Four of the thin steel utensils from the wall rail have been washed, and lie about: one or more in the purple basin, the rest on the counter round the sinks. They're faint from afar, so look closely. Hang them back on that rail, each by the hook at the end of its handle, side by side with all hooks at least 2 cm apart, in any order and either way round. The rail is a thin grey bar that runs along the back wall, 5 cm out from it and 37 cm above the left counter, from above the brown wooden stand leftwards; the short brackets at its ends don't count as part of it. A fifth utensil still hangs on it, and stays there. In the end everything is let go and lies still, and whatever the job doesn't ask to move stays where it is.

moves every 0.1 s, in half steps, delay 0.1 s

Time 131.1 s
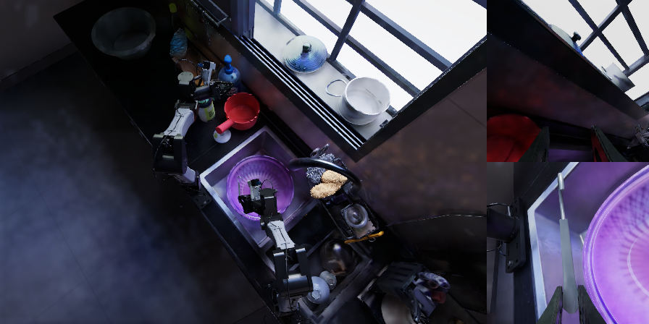C570 R497763302433557547573562528017 L490700404593509536532430436041

R509446492499506526500 L522460435503512497500
R511446491500506527500 L525468426498512496500
R518440489498508530500 L531472413494514495500
R512450492497506524500 L522464435501512496500
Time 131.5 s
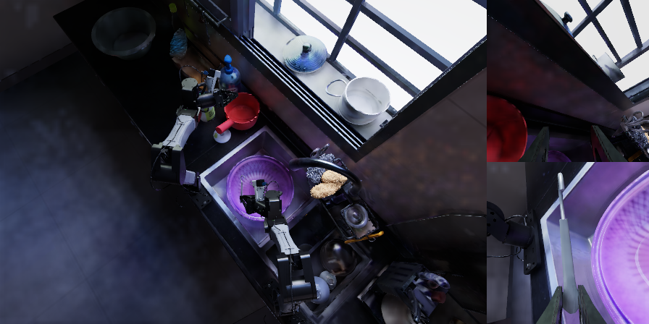C570 R499757301429550550567570525017 L494701393595511529527425440041

R508450491497506524500 L520466438498510496500
R508448488498506527500 L522472429495512496500
R512442484496508529500 L527476415493514496500
R511452488497506524500 L518468439500510497500
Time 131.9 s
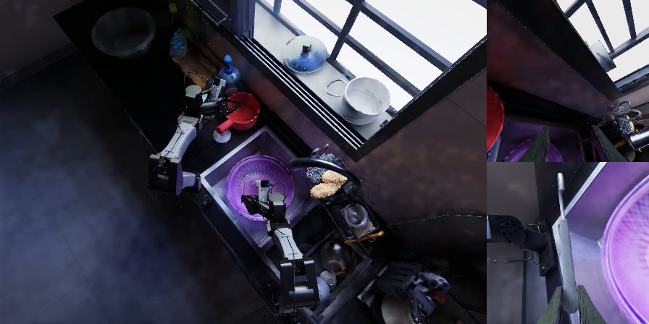C570 R501751300426542553559578521017 L498702382597513522523420445041

R508454488497506524500 L516470439498510496500
R506454487496506526500 L517476432495510496500
R507450482493506529500 L523478416491512498500
R506456487496504523500 L514472441498508496500
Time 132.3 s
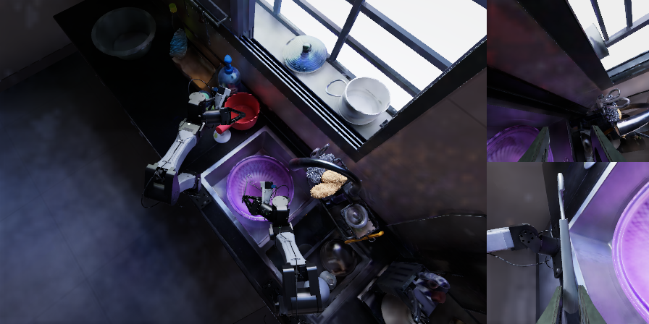C570 R501745299424534556551584518017 L502703369598515513519415450041

R503458484495504524500 L510474445498506496500
R502458483493504526500 L511480438494508498500
R501454480492506527500 L516482421490510499500
R502460486494504522500 L510474445497506497500
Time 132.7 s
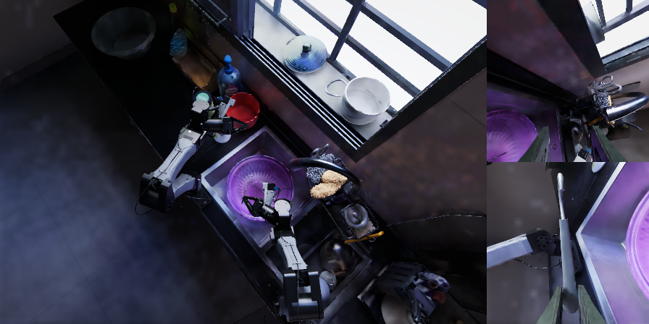C570 R501740297422527557541590514017 L504704358599516504517412456041

R502460486493504523500 L505478446497506497500
R502460483493504526500 L503484439491508498500
R500454479493504529500 L505488422489512498500
R500464482493502523500 L505478446495508496500
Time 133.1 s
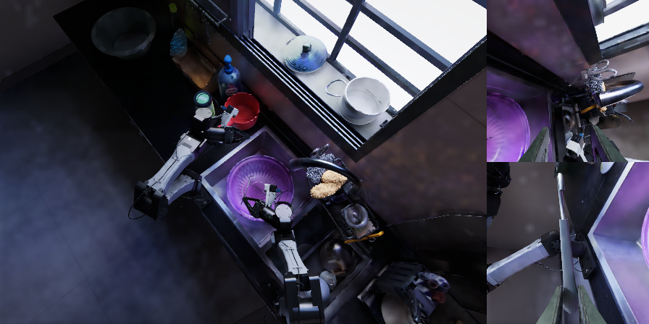C570 R501735295421518559531594512017 L506706346598518496515409462041

R500466482492502522500 L502482446494508498500
R500464479493502523500 L499488438490508499500
R498456477493502526500 L497490421487512499500
R499466483493500520500 L498482448494506498500
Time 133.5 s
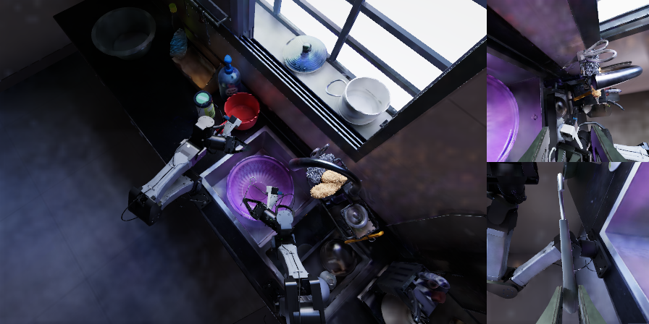C570 R501730293421511560520598508017 L506708334597519486514406468041

R499470483493500520500 L494484449491508498500
R500468482493500520500 L492488440489510501500
R500464479493500523500 L489494424485514502500
R499468483496500517500 L492486448491508498500
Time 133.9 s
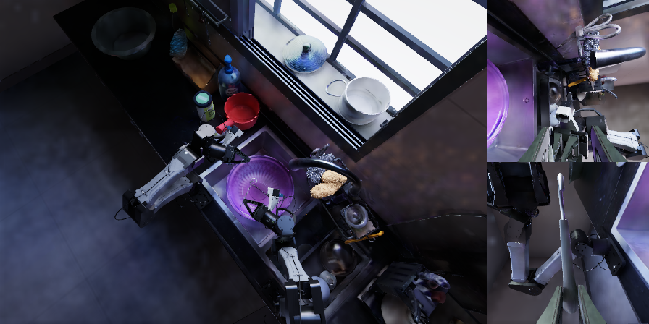C570 R501726291421505561510599505017 L505710323595521475515404476041

R502470483496500517500 L490484451491508498500
R503468481496502517500 L486490440487510499500
R504468483497502519500 L484492436486512501500
R505468486497502519500 L483488443489512501500
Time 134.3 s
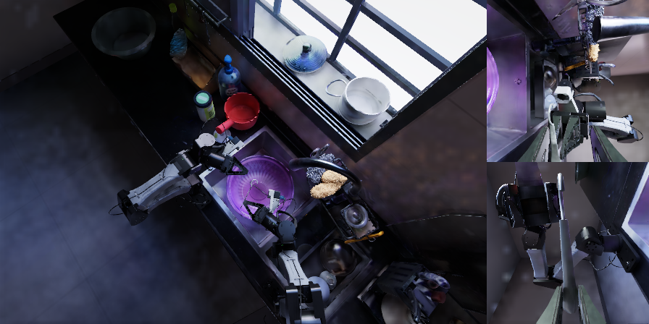C570 R501722289421500561502600503017 L502712311591520464514403481041

R506472487497502516500 L484486454489508501500
R506476487495502514500 L486486461490508499500
R505478491499502510500 L490482475494504498500
R507480492499502510500 L490482481495502496500
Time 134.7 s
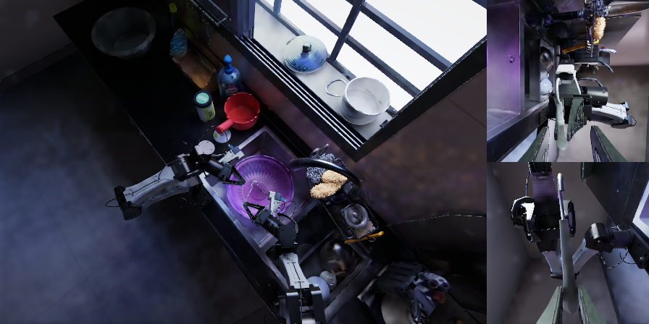C570 R501719287421495561495600500017 L500713304587521456517402487041

R507482492501504508500 L490480481498502496500
R507482492501504508500 L490480481498502496500
R507482495502504507500 L492480485500500494500
R508482497502504504500 L494478489500500494500
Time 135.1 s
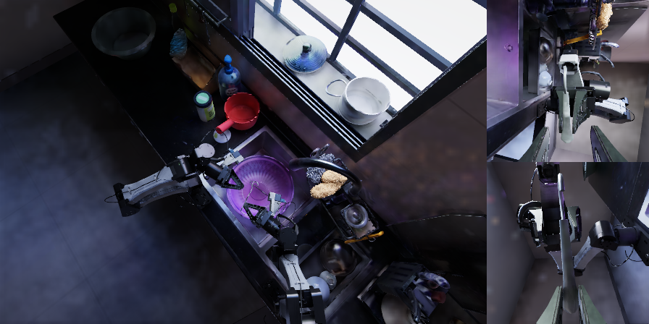C570 R501718286421493561491600499017 L499714300585521452519402489041

R508484497502504504500 L494478492500500494500
R508482497503504505500 L494478489500500494500
R508486497500504506500 L494478489499500492500
R508490497502506504500 L494478495501498493500
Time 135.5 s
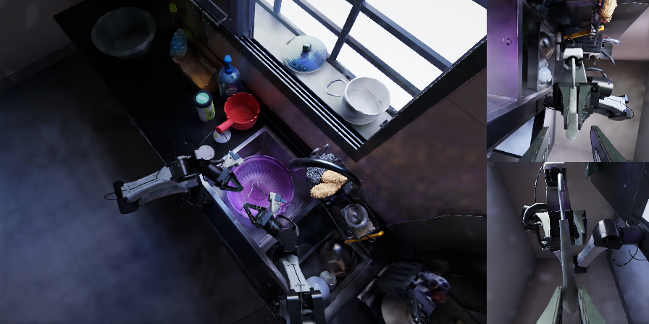C570 R501716286421492561489599499017 L498715298584522450520402491041

R508490499503506503500 L497476500501496493500
R508490499503506503500 L499472502502496491500
R507490501504504501500 L499472502504498490500
R507490501504504501500 L497472503504496490500
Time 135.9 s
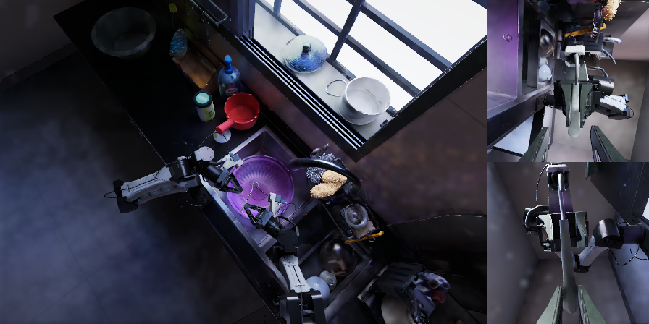C570 R501716285421492561488599498017 L498715297583522450521403492041

R507490501504504501500 L497472503504496490500
R507490501504504501500 L499472504504496490500
R507490501504504501500 L499472504504498490500
R507490501504504501500 L499472504504498490500
R507490501504504501500 L499472502504498490500
R507492501 L499472502504498490500
R507492501 L499472502504498490500
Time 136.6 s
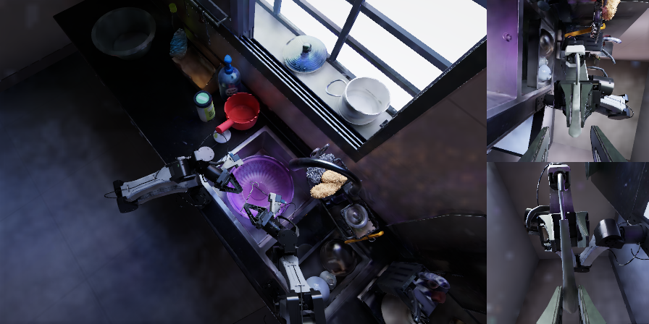C570 R501716285421492561488599498017 L498715297584522450521402492041

R507492501 L499472502504498490500
R507492501 L499472502504498490500
R507492501 L499474502504498490500
R506494500 L499476502504498493500
R504498501 L499480502502498494500
L500480503502498494500
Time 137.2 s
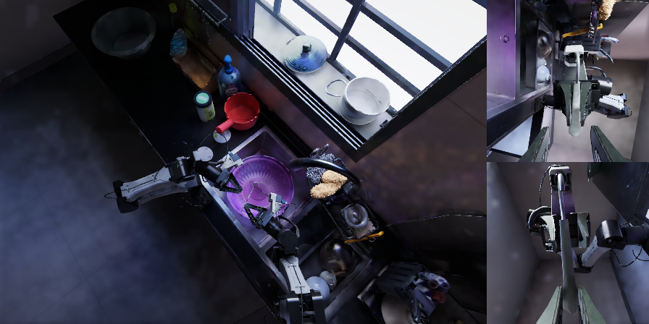C570 R502715285422490562487599499017 L497714297584520450519402492041

L499480502502498494500
L499482502502498494500
L499482502502498494500
L500482503504498495500
L500482503
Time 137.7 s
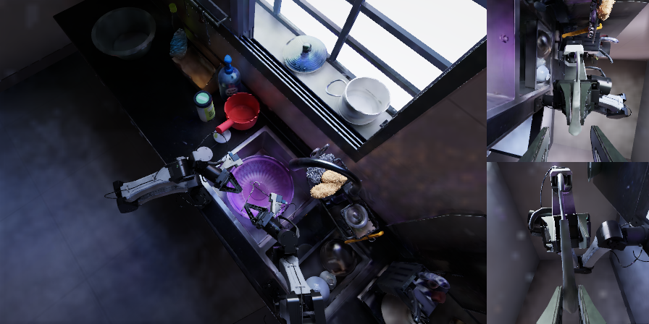C570 R502715285423490563487599500017 L497714297584520450519402492041

L500482503
L500482503
L503482500
L507484498
L517486496501496498500
L525490495
L532500496499492504500
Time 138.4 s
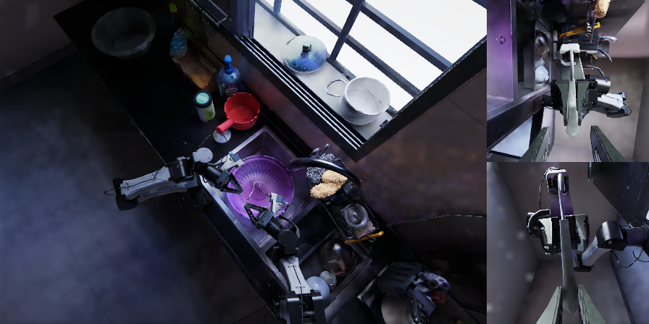C570 R502715285423490563487599500017 L499713296584519449516402490041

L535506499498490506500
L526508504498490506500
L524512505499490507500
L524512503498492506500
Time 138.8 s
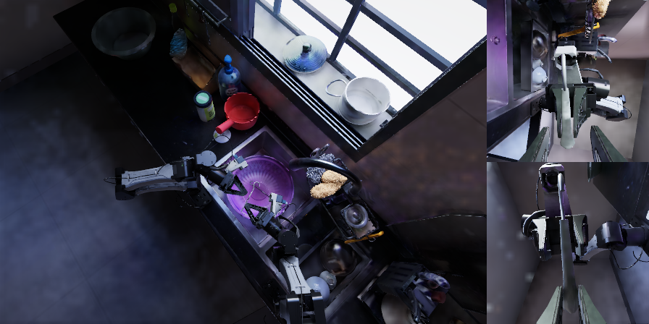C570 R502715285423490563487599500017 L503712295585519451517402491041

L520512501499494504500
L518514500499494507500
L517514499500494506500
L516512500499494504500
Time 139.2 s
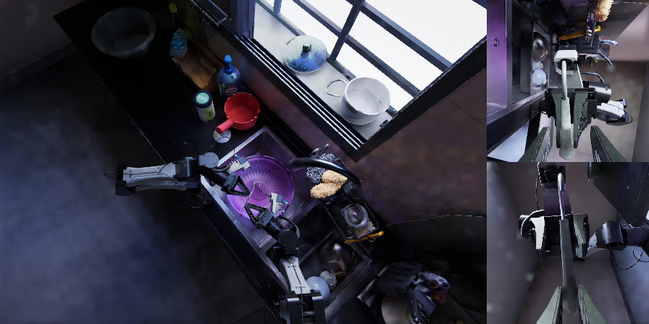C570 R502715285423490563487599500017 L505713293585520451519402492041

L514510502
L514512502
L513514501
L513514501
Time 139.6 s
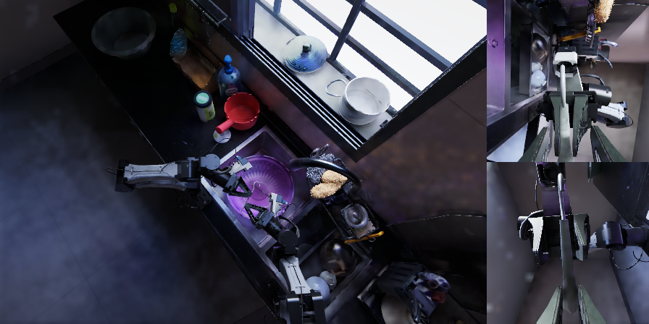C570 R502715285423490563487599500017 L507713293586520452518402492041

L509512502
L506510502
L504508501500498503495
L504508501500498503495
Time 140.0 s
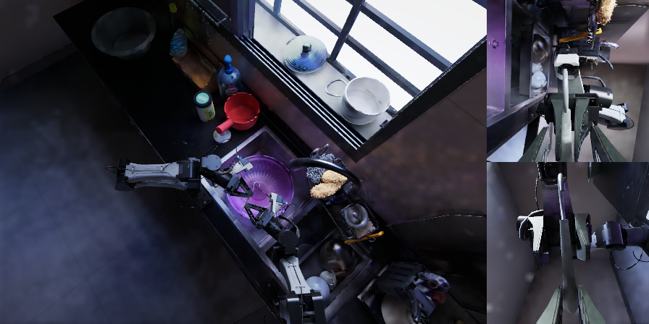C570 R502715285423490563487599500017 L507713293586520453519402493039

L504508501500500503490
L504508501500500503490
L504508501502500501490
L503506500502500501490
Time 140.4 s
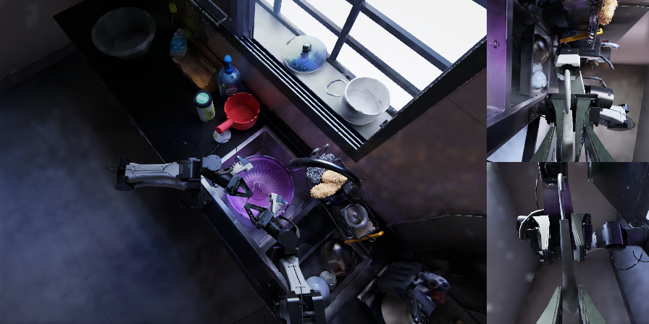C570 R502715285423490563487599500017 L508714293586520453519402493025

L502506501502500501490
L502506501502500501490
L502506501502500501491
L503502500502500501493
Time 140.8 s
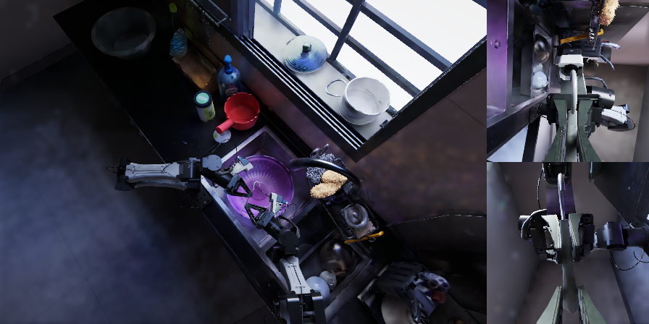C570 R502714285423490563487599501017 L508714293586521453520402493012

L503502500502500501494
L502502501502500501495
L502502501502500501495
L502502501502500501505
hold
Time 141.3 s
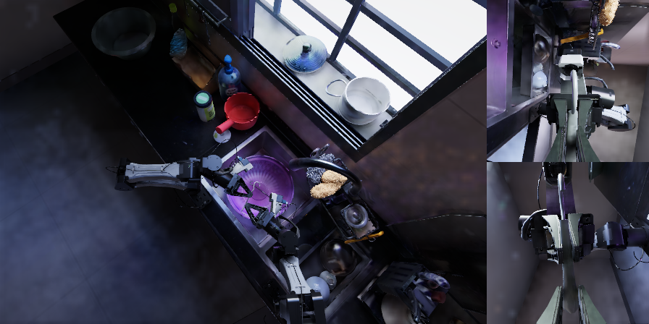C570 R502714285423490563487599500017 L508714293586521453520402493012

hold
hold
hold
hold
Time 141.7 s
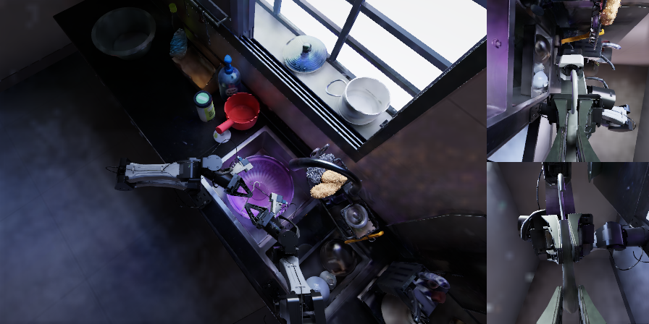C570 R502715285423490563487599500017 L508715293586522453521402493012

hold
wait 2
R500498500501500498514
R500498500501500498510
R498496499 L500494500
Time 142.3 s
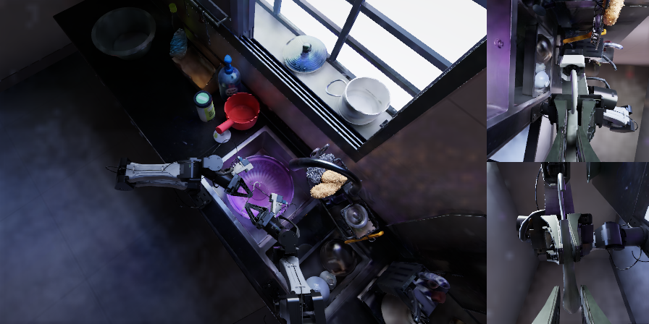C570 R502716285423491563487599498029 L508716293585523453522403492012

R498494499 L498488499
R500494500 L498488499
R500494500 L500488500
R498494499 L500488500
R498494499 L500488500
R500494500 L500488500
R508494494 L500488500
R516496488 L500488500
R529502475 L500490500
R540504463505498497500 L500490500
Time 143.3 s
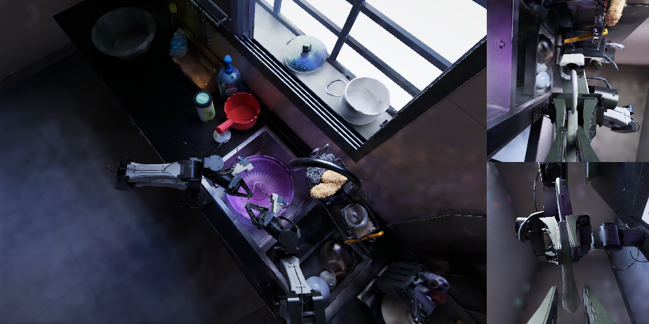C570 R505717285424492565488599497028 L508716293585523453522403491012

R536512462508494488500 L492486509498498496500
R527524465509490481500 L484484518500496494500
R511542475512486471500 L477478538505490494500
R500554482515484465500 L475472553512486492500
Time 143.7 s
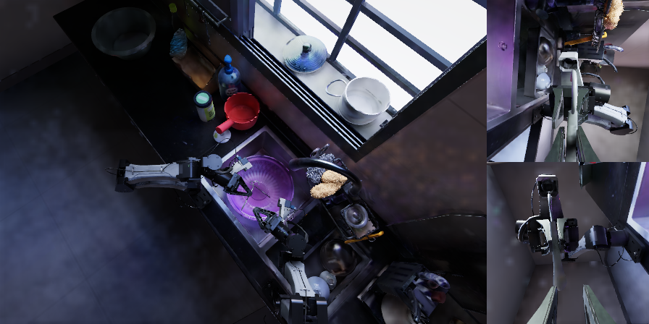C570 R511723282424498565494600496028 L506716297587524457523403492012

R489554491519482463500 L483466565522486490500
R486554498520482465500 L493462569528486490500
R486536504522484469500 L497468556528492490500
R484524510525482471500 L502476555528494492500
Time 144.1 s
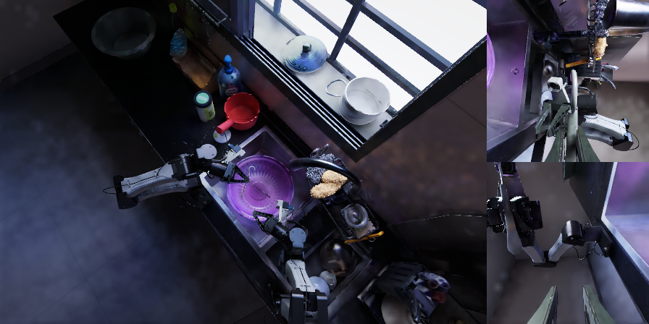C570 R510735280420511559511599495028 L505711310593525473521403485012

R481518515526482473500 L506480563528492495500
R480524514524482473500 L508478568527490497500
R477524512524480473500 L506478569527492497500
R478522513524480473500 L505478571527492497500
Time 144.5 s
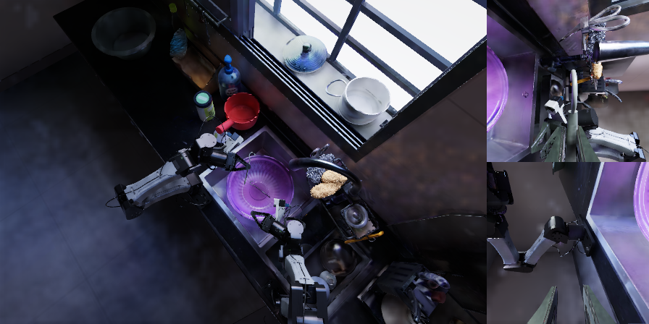C570 R508742281419520555524597500028 L506708323595527486523406475012

R478522516525480474500 L502476574528492498500
R483510514523484480500 L502482547523498498500
R484512515521486482509 L498480548522498496500
R484518518520486480509 L495478557522496496500
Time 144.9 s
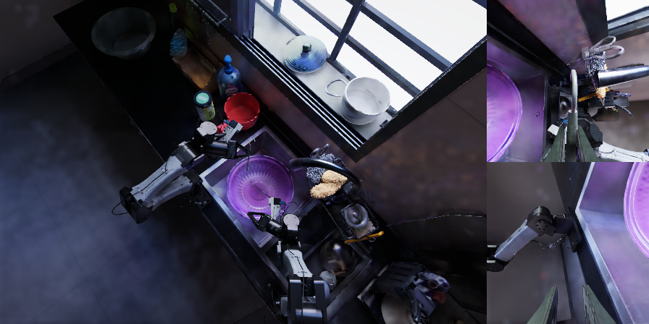C570 R506747282417526549534594507032 L507706334596528496526410466012

R484528521518484476505 L494474574524494497500
R489516519519486482500 L496476550521498497500
R490514523521486482500 L495476549521500497500
R490518523520486480500 L490476557522498496500
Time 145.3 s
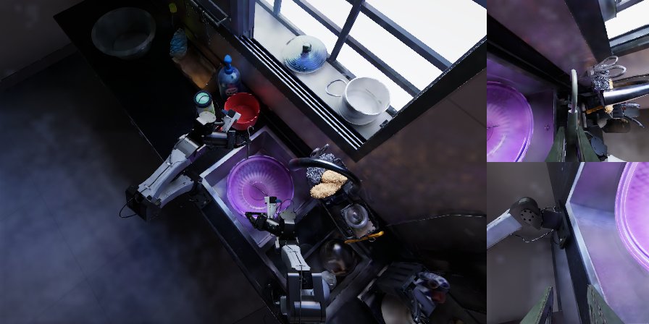C570 R504753283417533545542590511036 L506704346595530505529413460012

R487528524517484478500 L487466573525494495500
R490516521517488483500 L491476547520498496500
R492516525519486482500 L488476548521500497500
R493522526516486479500 L484472555521498497500
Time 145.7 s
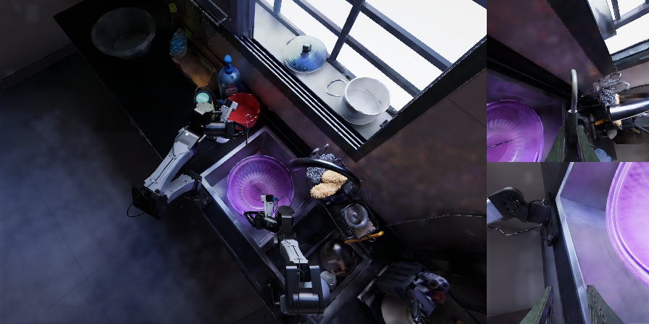C570 R504759284418541541550585515036 L504701357595528514531417454012

R493530529517484478500 L481468574524496497500
R493520526517488483500 L486476549520500499500
R496520529516488482500 L485478548520500499500
R498526530514486481500 L480472554521500497500
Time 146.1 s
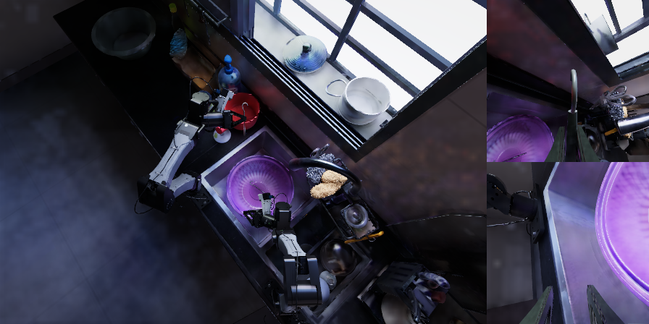C570 R503765285421548537558579520036 L502698368594527521534422448012

R500532534514486478500 L474470570523496498500
R498520527514488483500 L482478548517500499500
R499520528514488481500 L481478547518500500500
R504524532513486479500 L475474556521500500500
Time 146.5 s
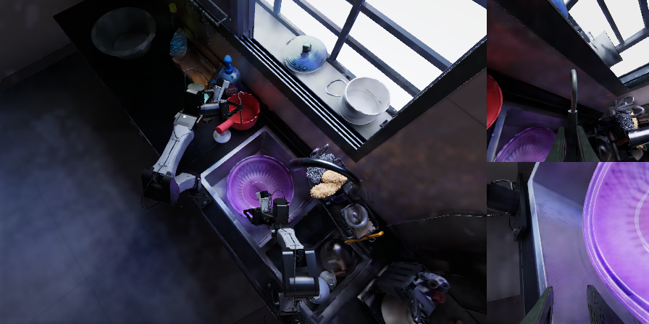C570 R504771288424556534564573524036 L498695379593526528537427443012

R505532536513486476500 L470472572524496500500
R504522532514488483500 L478480550517500499500
R505522531513488482500 L478482547516500500500
R506526532511488481500 L474478554518500500500
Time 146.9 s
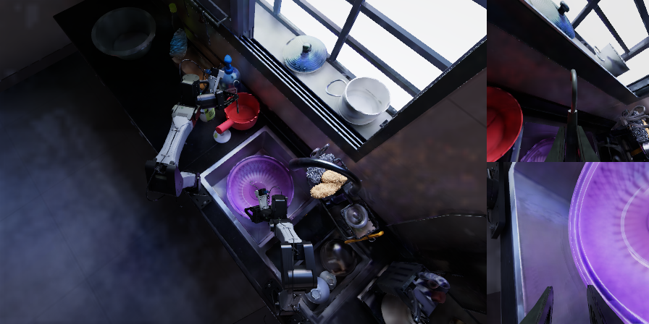C570 R506776291429563531571565529036 L494692390591524534540433438012

R508532536511486478500 L468474570521498503500
R505522531509488484500 L475484550516500500500
R505520531510488482500 L474484549517500502500
R508522533511486481500 L470482553519500503500
